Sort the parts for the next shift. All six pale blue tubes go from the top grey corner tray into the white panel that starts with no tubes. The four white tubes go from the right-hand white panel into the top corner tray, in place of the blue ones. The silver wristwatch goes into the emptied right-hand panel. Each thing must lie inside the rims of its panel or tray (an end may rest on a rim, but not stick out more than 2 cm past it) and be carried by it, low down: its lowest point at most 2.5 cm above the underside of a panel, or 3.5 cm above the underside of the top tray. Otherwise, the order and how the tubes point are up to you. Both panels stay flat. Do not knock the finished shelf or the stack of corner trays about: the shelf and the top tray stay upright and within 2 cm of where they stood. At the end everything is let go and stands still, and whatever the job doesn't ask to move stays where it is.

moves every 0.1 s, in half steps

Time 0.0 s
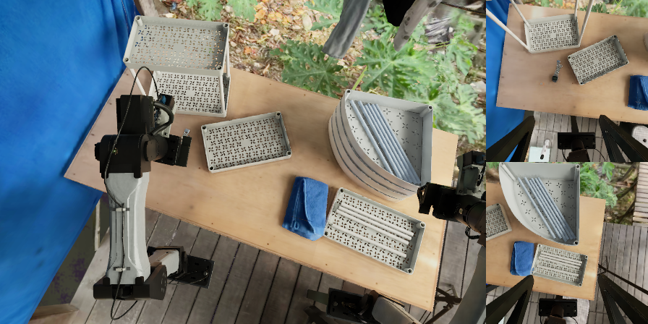C571 R618678291509587548598500481092 L459681323509590542597501477092

R497504521499494498500
R494508542497486497500
R489514586498474494500
R483510622499462490500
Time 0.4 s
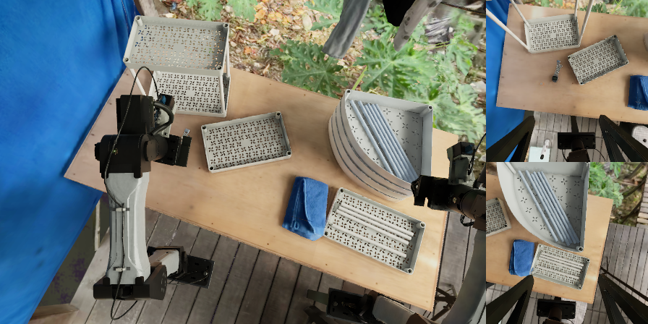C571 R617683299505590544599500489092 L459681323509590542597501477092

R478506647501454486500
R478506656503450485500
R477510658504446483500
R476516660504444483500
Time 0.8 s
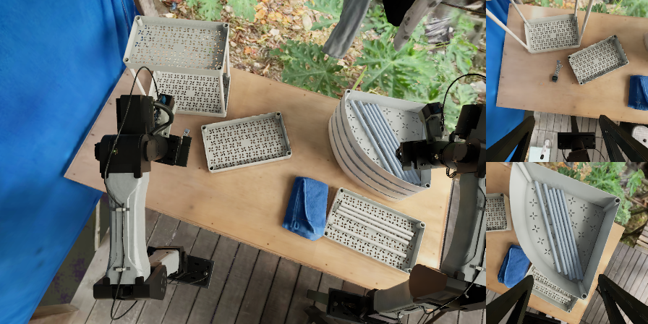C571 R614689325499591541599495515092 L459681323509590542597501477092

R477544627502452490500
R479570599501462502500
R483566557502476509500
R486554533505486512500
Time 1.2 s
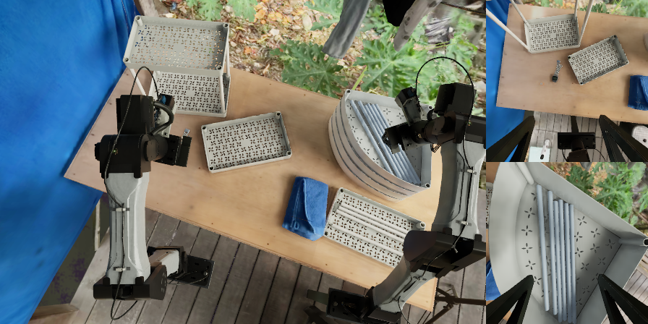C571 R613702340493592538595494532092 L459681323509590542597501477092

R485538510502492512500
R487528500501494510500
R487506503505496509500
R490496503506496508500
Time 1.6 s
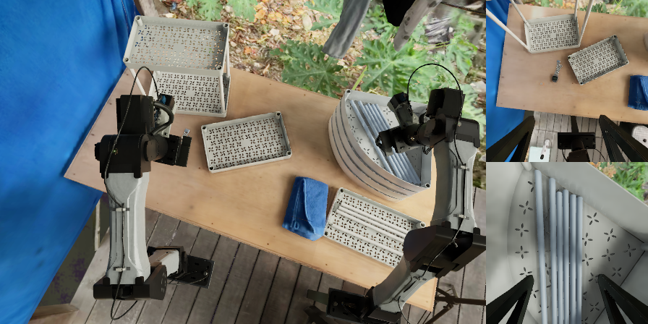C571 R611709340489593535594498534092 L459681323509590542597501477092

R491486502508496506500
R494482502507498505500
R496480501507498505500
R497478503508498504500
R497478503508498504500
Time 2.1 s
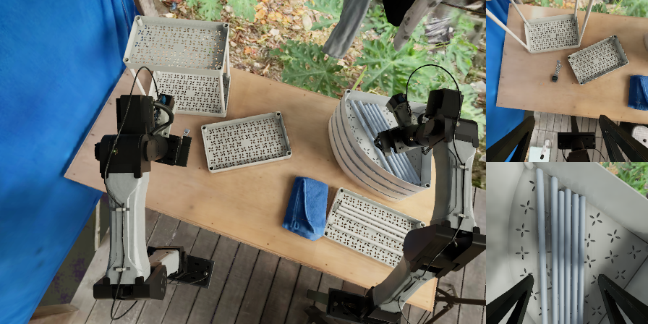C571 R610710340488593535594499535092 L459681323509590542597501477092

R497478503508498504500
R498478501507500502500
R500480500
R502480499
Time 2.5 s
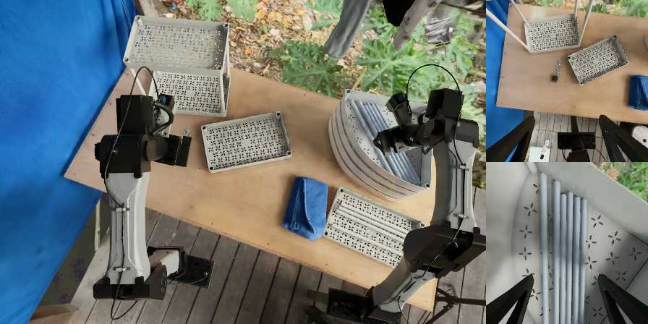C571 R610709340486592537594500535092 L459681323509590542597501477092

R502482499
R502490499
hold
hold
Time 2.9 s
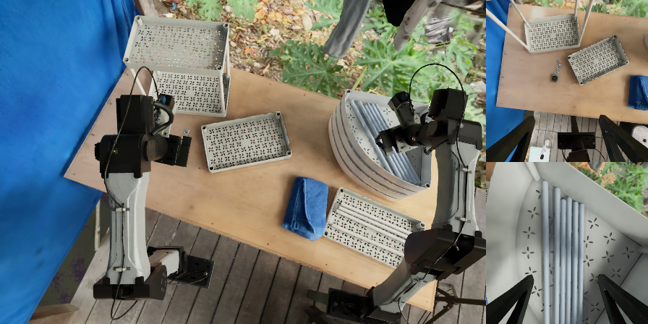C571 R610707340487591539594499535092 L459681323509590542597501477092

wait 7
R494514500
R486526499501502502500
R485532497
R485526495
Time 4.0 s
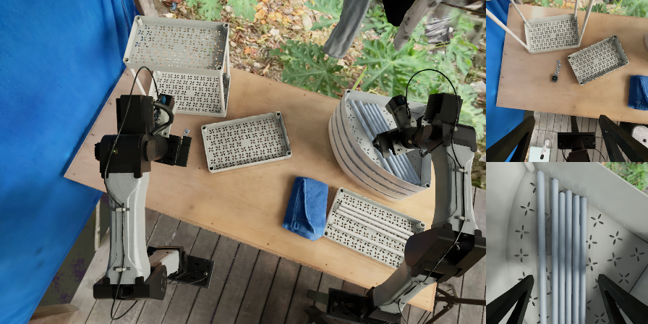C571 R610711340487591539594499535092 L459681323509590542597501477092

R486516496
R489510496
R490506501
R490502506
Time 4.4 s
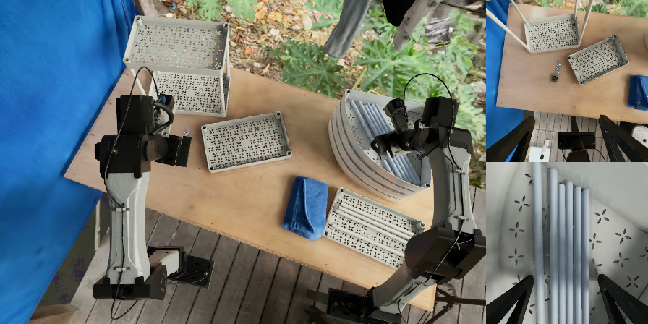C571 R610715340487591539594499534092 L459681323509590542597501477092

R491500505
R490500503
R490500503
R490500503
R490500503
R490500503
R490500503
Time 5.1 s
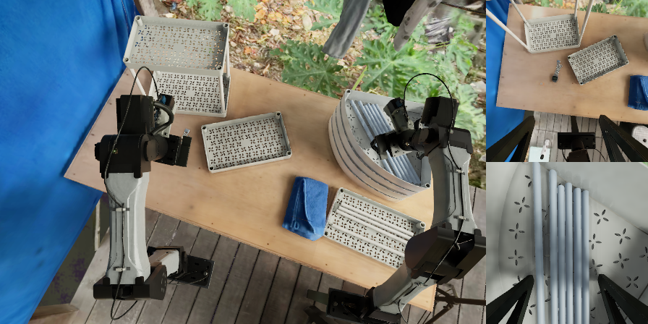C571 R610715340487591539594499533092 L459681323509590542597501477092

R491500502
R494500502
hold
hold
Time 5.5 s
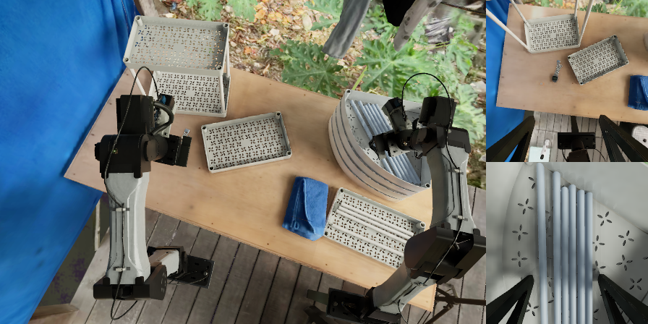C571 R609715340486591539594500534092 L459681323509590542597501477092

hold
hold
R501500502500500500460
R501500502500500500460
R501500502500500500476
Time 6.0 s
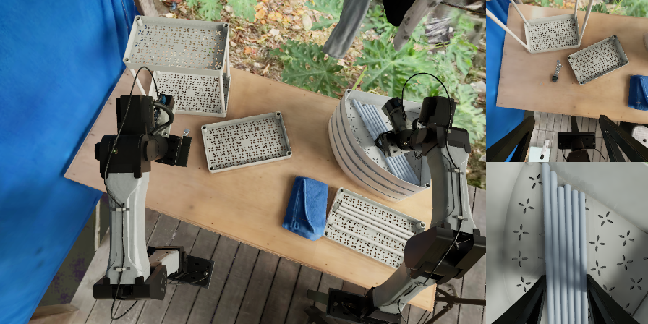C571 R609715340486591539594500534054 L459681323509590542597501477092

R501500502500500500492
R501500502500500500493
R501500502500500500493
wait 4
R501478502503500497490
R501456502503500495490
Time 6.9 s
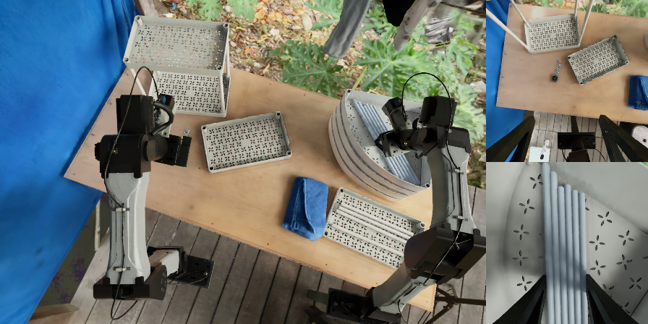C571 R609713340486591539594500534053 L459681323509590542597501477092

R503420503505500490504
R502394506508500485500
R498386510509500482500
R492396509507500481500
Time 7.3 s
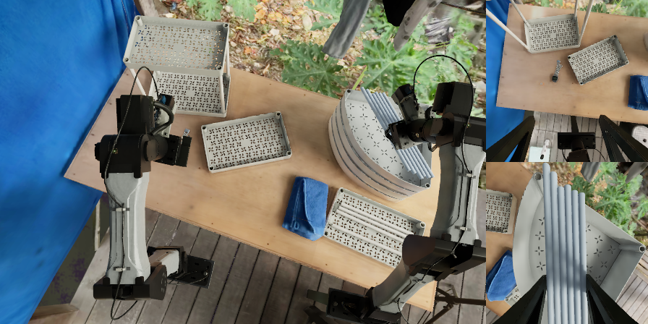C571 R608693340492590543594492534053 L459681323509590542597501477092

R457426508510480484500
R424450504514460488500
R384472496513440491500
R356474486518426493500
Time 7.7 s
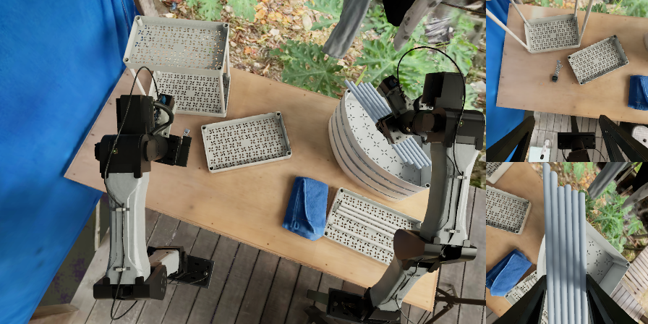C571 R595685342489587547585483551053 L459681323509590542597501477092

R340470479523418496500
R334468471524416498500
R336486474524414498500
R337508481521414497500
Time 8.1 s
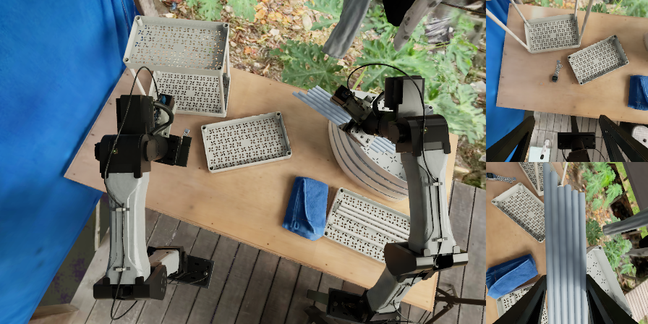C571 R567682341470581550556472578053 L459681323509590542597501477092

R342540487519416497500
R347560496519416497500
R357588501513420497500
R360608509512422495500
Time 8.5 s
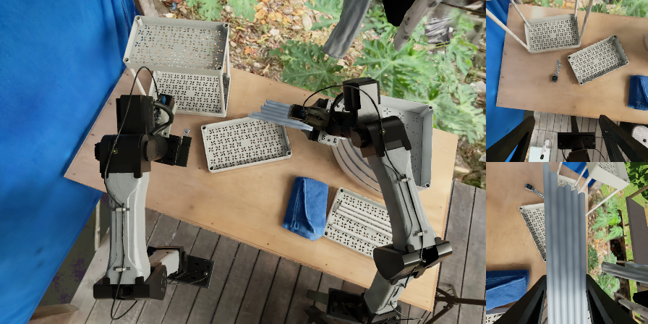C571 R542687343451574546520459589053 L459681323509590542597501477092

R367636516508426494500
R372648517506428495500
R377644516509430495500
R379632519512430498500
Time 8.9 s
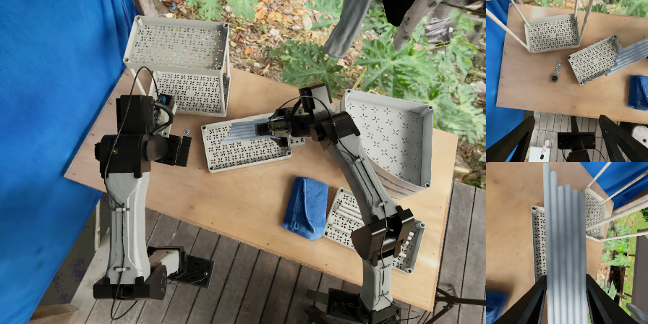C571 R522710347441575529487456589053 L459681323509590542597501477092

R391612520516434500500
R404604514514438501500
R437590503507458499500
R459576501502474499500
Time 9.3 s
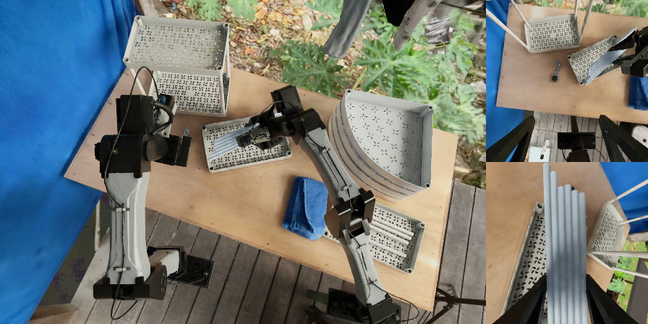C571 R509727350437576516464453580053 L459681323509590542597501477092

R479552497497486500500
R486534499498490501500
R490526495497492503500
R492524494496494501500
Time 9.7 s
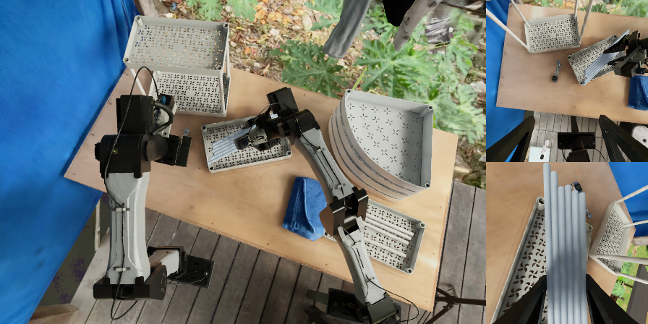C571 R507731351437576515461452579053 L459681323509590542597501477092

R492524491494494502500
R492522491494494502500
R492522491494496502500
R492520491494496502500
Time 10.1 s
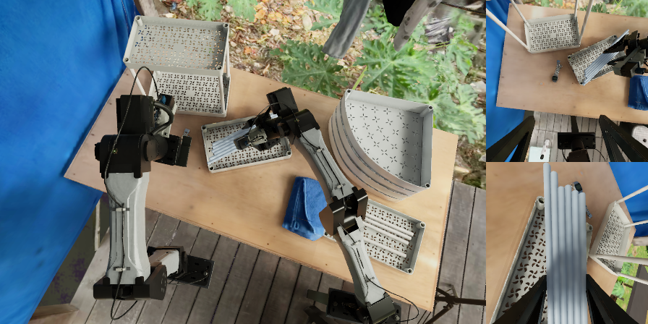C571 R507731351437576515461452579053 L459681323509590542597501477092

R494522490494496502500
R494522490493496501500
R497522490494496500500
R498512494
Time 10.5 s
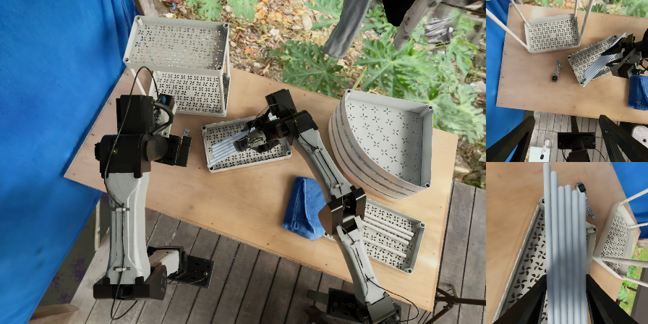C571 R506734350436576512460454579053 L459681323509590542597501477092

hold
hold
hold
hold
R496516501497504500500
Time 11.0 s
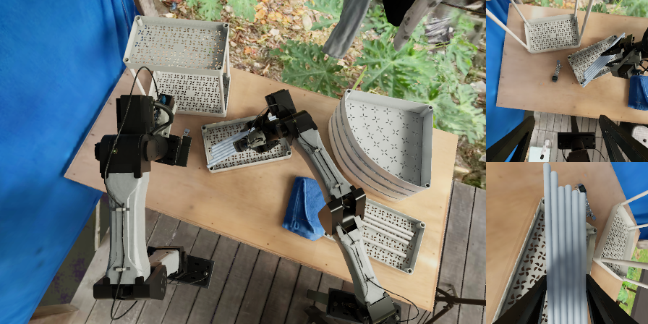C571 R506734350436576512459453579053 L459681323509590542597501477092

R490534501496506501500
R487548500492508499500
R487546498489510499500
R492530506493510498500
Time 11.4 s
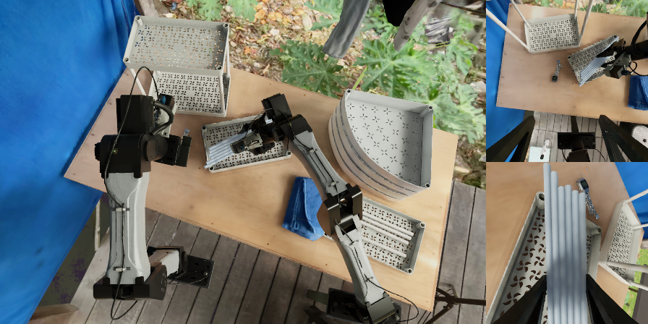C571 R503740351435575512461454580053 L459681323509590542597501477092

R503538503490508495500
R508536506490506495500
R506518513496506495500
R503496519503506500500
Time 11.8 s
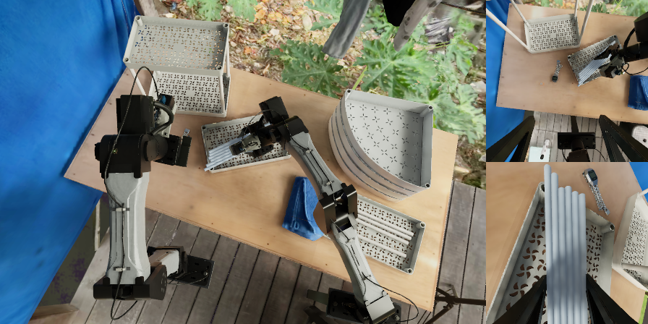C571 R503746350437577509461459582053 L459681323509590542597501477092

R505494515503506500500
R505494512
R506496508
R508496509
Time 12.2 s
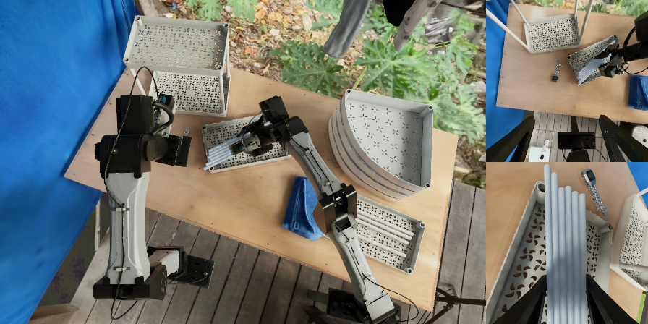C571 R503746351436577509461458582053 L459681323509590542597501477092

R508498509
R506496508
R506496508
R505496506
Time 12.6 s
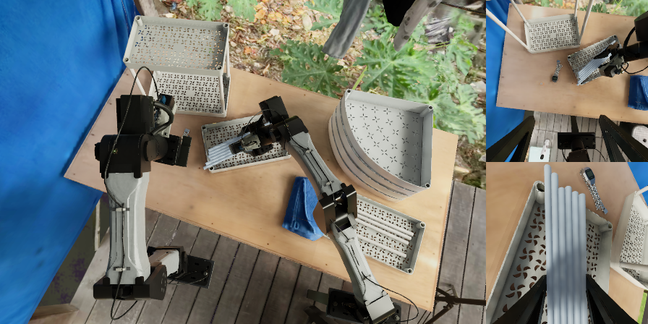C571 R503746351437577510462458583053 L459681323509590542597501477092

R502496506
R501496504
hold
hold
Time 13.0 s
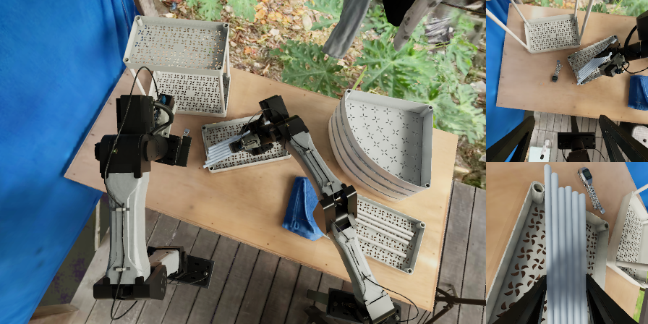C571 R503745351437577511463457582053 L459681323509590542597501477092

R502506499
R499504498
hold
hold
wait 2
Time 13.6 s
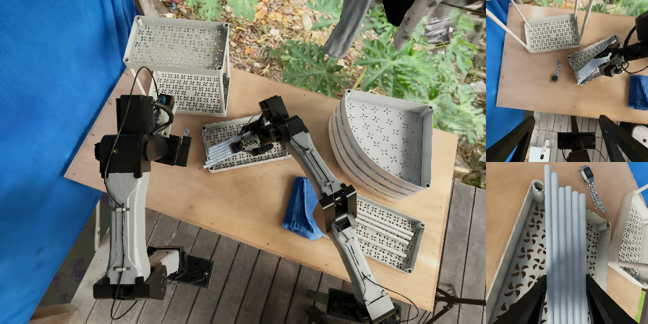C571 R503745351437577511463458583053 L459681323509590542597501477092

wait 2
R507500502
R512500505
R510500502
R508500504
R510500505
R510500505
R510500505
R510500505
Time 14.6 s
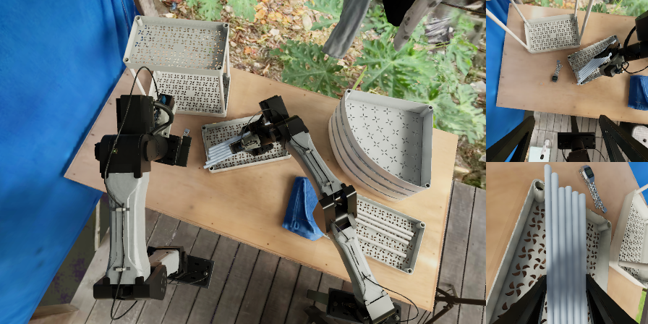C571 R504745351437577511462458583053 L459681323509590542597501477092

R508500504
R505500503
hold
hold
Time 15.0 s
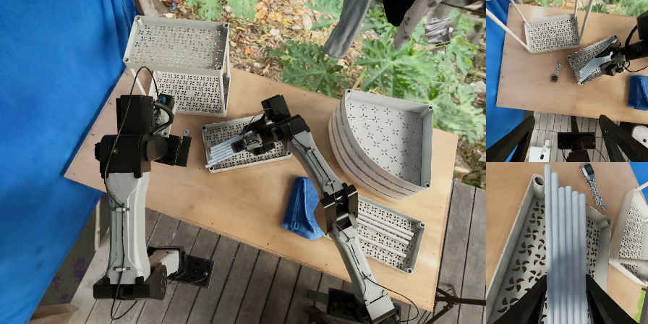C571 R505745352438577511462458583053 L459681323509590542597501477092

hold
R496498498
R496498498
R497498500
hold
R497498500
hold
